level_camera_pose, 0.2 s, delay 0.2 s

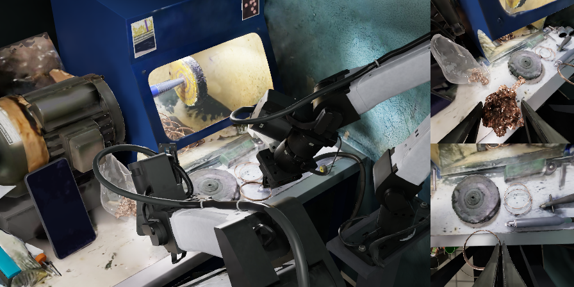R 101 745 864, -33 88 34, 83 9 55, 4. L -81 725 768, -6 60 80, 100 2 6, 60. Camera 807, 0 60 80, 100 0 0
R525686466467588534583509555004 L480681442494560580600502506060

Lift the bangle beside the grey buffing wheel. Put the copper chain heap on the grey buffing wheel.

R529672472441581507576552538000 L492679457478558579596500527019
